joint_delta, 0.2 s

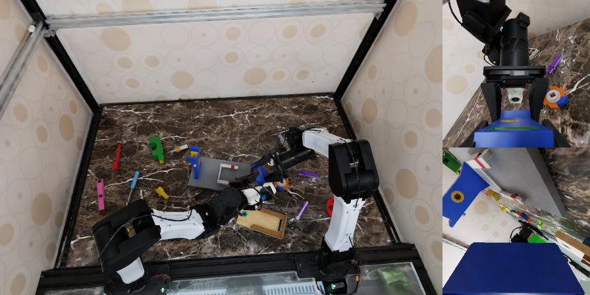R joints 7 116 75 -65 -65 32, 298 -116 102, -22 89 -39, -69 -43 -58, 52. L joints -65 98 42 43 -15 33, 241 -103 161, 63 -74 -21, -69 -42 -58, 52. Camera -113 46 927, 54 -4 -84, -7 -100 0

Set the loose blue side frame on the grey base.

R500500500500500500514 L500500500500500500459
